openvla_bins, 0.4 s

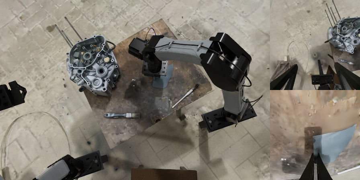R 92 -71 867, 11 29 95, 98 12 -15, 8. L -399 17 603, -4 -16 99, 95 -31 -1, 92. Camera 843, -10 -26 -96

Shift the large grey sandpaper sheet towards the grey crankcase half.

128 127 126 128 126 128 111 129 104 152 138 148 116 128
